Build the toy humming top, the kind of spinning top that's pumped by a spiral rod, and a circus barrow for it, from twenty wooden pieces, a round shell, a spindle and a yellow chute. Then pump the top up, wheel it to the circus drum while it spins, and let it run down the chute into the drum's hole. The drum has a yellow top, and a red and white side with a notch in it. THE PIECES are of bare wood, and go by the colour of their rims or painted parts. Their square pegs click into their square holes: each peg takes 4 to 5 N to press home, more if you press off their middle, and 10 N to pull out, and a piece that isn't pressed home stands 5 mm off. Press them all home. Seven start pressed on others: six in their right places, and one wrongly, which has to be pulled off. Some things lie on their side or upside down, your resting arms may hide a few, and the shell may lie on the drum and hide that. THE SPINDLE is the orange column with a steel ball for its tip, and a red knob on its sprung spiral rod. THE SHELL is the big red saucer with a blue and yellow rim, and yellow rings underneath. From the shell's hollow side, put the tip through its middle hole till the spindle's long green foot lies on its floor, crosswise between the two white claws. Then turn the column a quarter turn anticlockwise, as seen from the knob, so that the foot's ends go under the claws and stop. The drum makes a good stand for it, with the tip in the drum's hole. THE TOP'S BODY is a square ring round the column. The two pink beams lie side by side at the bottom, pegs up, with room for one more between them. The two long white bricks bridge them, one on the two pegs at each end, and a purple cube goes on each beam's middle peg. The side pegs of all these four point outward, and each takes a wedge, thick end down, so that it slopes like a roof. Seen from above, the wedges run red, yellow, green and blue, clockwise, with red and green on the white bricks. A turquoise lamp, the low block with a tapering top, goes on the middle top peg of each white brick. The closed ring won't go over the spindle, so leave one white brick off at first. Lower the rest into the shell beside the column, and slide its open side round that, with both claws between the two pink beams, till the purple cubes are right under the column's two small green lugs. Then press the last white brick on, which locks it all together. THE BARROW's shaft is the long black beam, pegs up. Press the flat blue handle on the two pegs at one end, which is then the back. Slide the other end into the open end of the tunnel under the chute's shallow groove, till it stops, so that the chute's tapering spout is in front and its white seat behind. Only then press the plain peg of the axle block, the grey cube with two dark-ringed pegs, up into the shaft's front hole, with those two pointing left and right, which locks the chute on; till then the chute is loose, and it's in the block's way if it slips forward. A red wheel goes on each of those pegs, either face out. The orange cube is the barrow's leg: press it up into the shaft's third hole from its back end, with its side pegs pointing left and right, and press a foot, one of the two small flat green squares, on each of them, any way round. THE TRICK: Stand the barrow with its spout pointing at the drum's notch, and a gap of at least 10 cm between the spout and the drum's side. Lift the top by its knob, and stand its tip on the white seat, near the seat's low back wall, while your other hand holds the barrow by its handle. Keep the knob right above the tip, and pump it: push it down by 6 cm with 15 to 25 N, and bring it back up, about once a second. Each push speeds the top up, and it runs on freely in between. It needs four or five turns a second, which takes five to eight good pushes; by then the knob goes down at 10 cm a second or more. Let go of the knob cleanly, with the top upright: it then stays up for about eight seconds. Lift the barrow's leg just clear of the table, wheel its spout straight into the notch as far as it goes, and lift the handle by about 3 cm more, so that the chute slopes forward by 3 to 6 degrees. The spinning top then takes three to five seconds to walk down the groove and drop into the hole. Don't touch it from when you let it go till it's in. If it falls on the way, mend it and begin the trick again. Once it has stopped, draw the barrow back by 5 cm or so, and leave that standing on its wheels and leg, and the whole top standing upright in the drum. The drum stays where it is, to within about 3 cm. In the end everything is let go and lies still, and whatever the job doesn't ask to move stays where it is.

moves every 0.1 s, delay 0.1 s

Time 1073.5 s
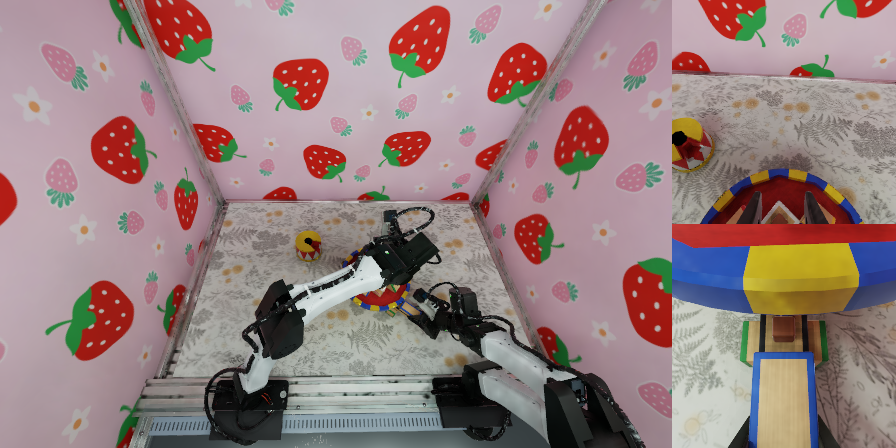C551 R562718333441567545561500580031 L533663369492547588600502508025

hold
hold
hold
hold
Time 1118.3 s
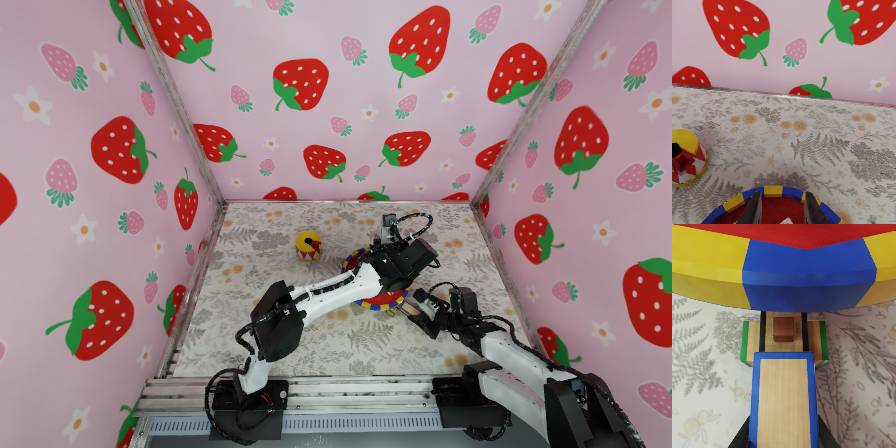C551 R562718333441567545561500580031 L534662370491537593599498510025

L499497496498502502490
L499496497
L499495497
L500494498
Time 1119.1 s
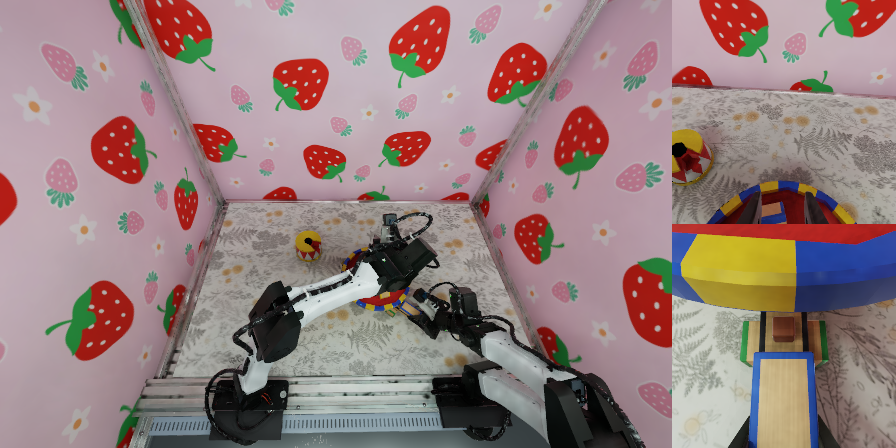C551 R562718333441567545561500580031 L533662369492539592600500508025

hold
hold
hold
hold
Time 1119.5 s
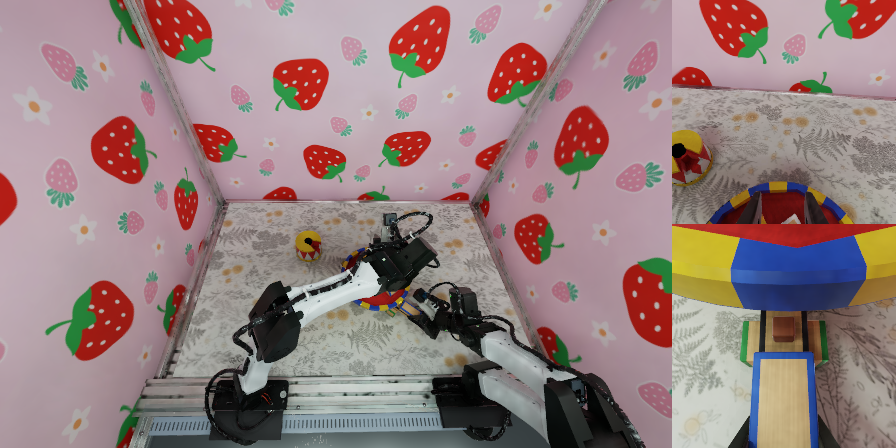C551 R562718333441567545561500580031 L533662369492539592600500508025

hold
hold
hold
L496515497493495502490
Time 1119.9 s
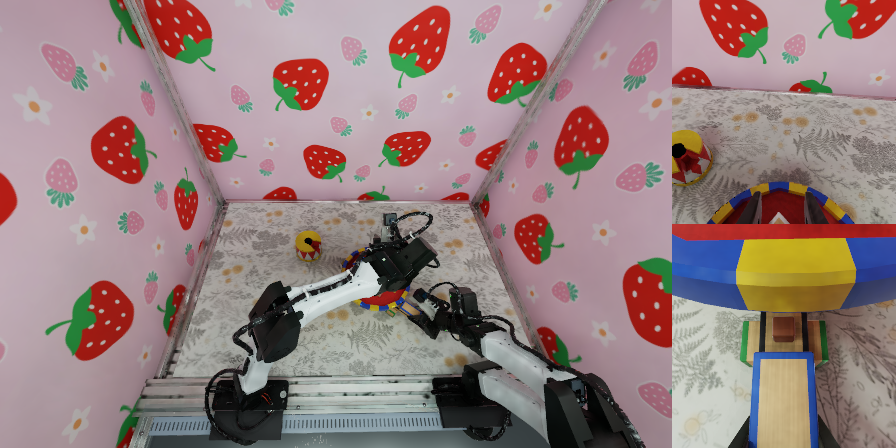C551 R562718333441567545561500580031 L533662369492539592600500508025

L493530493487491503490
L495544497495490506490
L496562502505491509490
L494567503511494511490
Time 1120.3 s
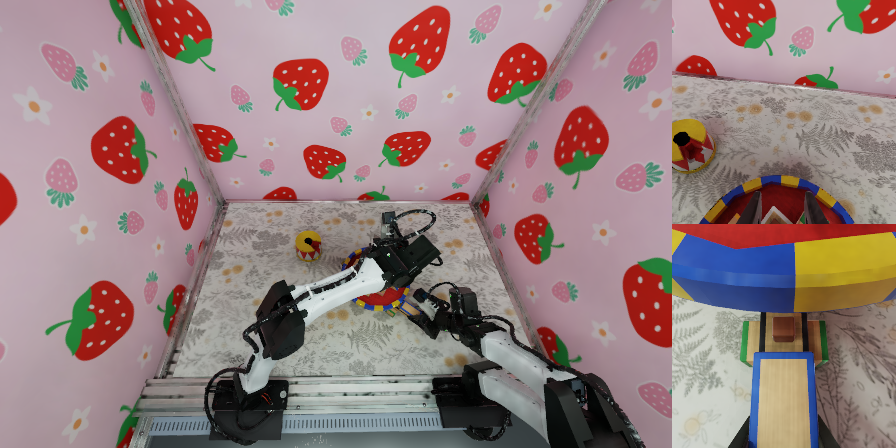C551 R562718333441567545561500580031 L532663369487541590599498515025

L495571502512496510490
L497547501498503507490
L499522500485508505490
L505494494483513504490
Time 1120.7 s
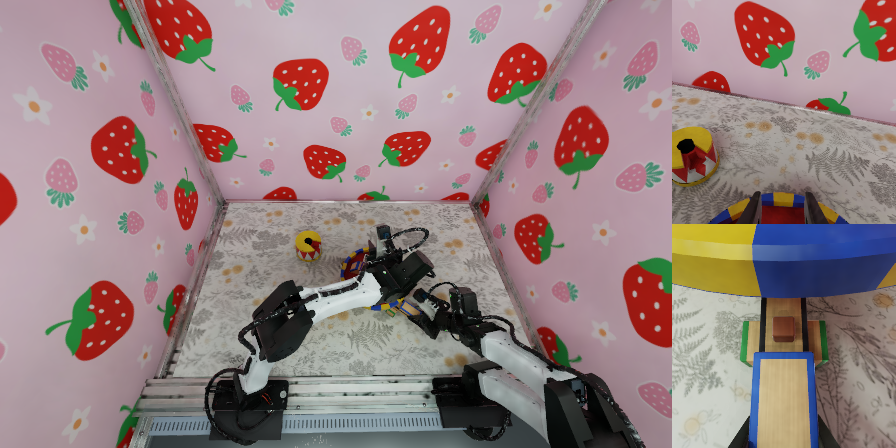C551 R562718333441567545561500580031 L530671370483530594598497519025

L506465490490512502490
L502483491488504502490
L500512493483497505490
L499542500492494509490
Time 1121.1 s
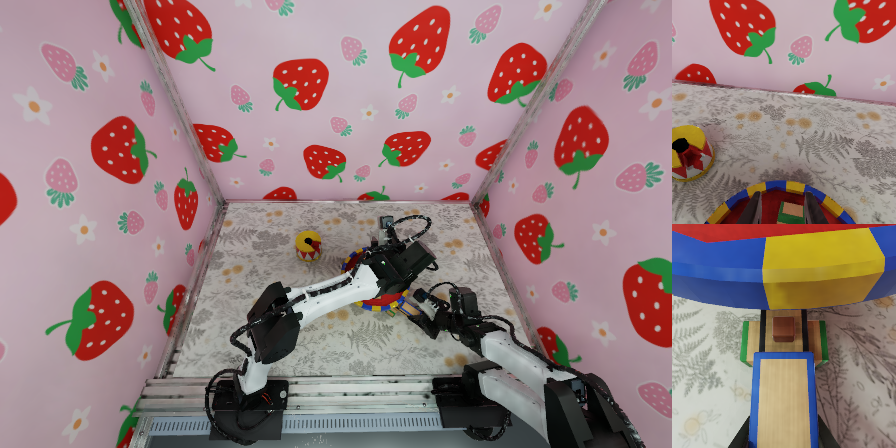C551 R562718333441567545561500580031 L532660368490540591599496512025

L499567504502493512490
L494572503510494512490
L494577503511497511490
L498570500503500512490
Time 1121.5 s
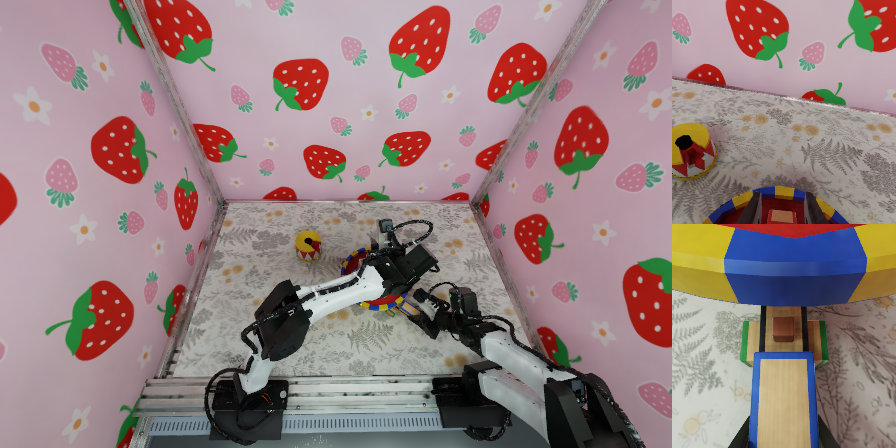C551 R562718333441567545561500580031 L530667370480527594597494522025

L501542499490506509490
L502513498479510507490
L504483493482512504490
L505457489490512501490
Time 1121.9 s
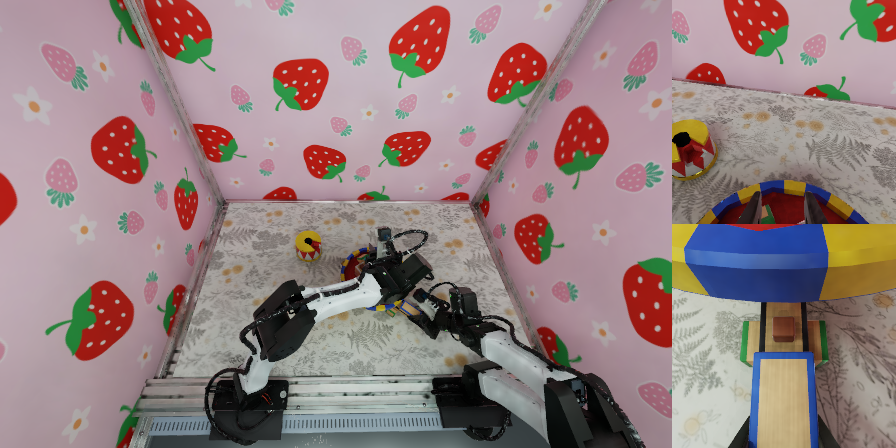C551 R562718333441567545561500580031 L531670370486534593599499516025

L500484489488504503490
L499517492483497506490
L500546500491494509490
L500567504502493512490
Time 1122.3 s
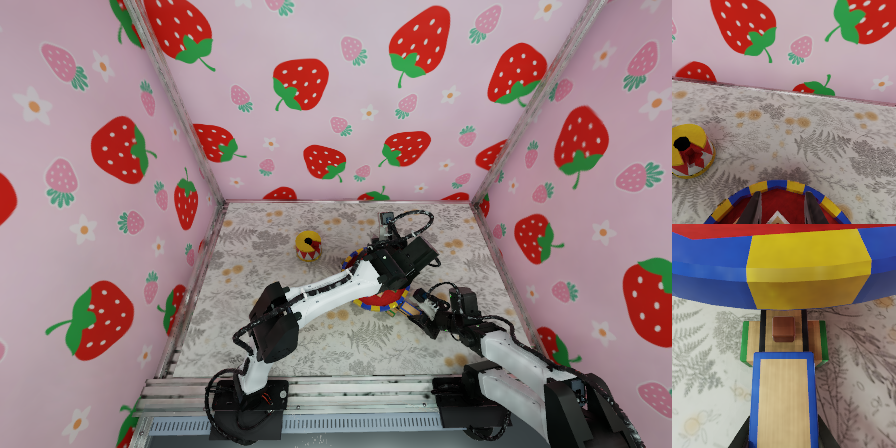C551 R562718333441567545561500580031 L533662369488542590599497514025

L494571503509495512490
L494576503511497511490
L496547501497503508490
L499518499484508505490
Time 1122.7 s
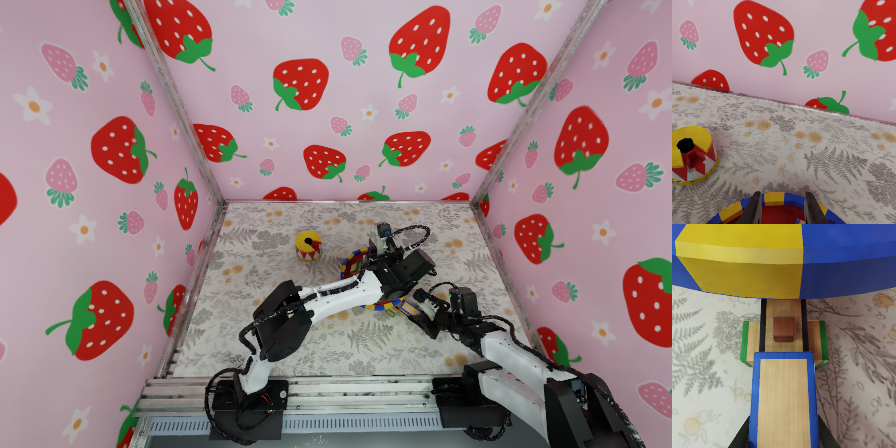C551 R562718333441567545561500580031 L529669370480526595597494522025

L505491494483513505490
L506463490490512502490
L502486490488504503490
L500514493483497506490
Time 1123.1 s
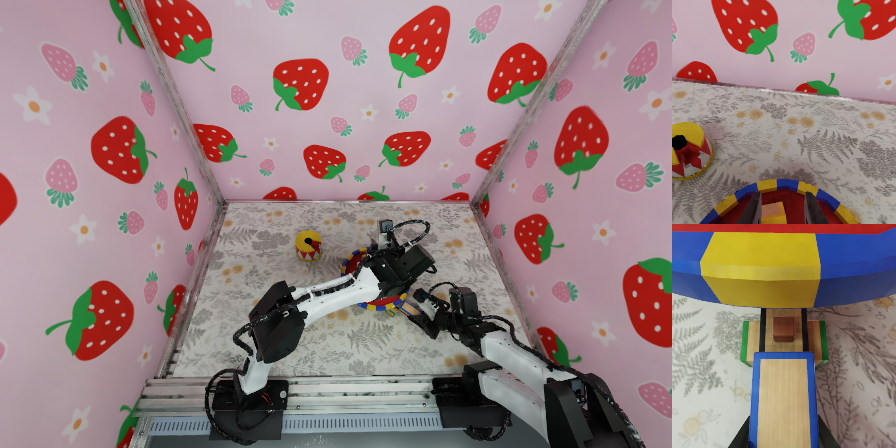C551 R562718333441567545561500580031 L531662369490537592599497512025

L500543500492494509490
L499567504502493513490
L494571503510494512490
L494578502510497512490
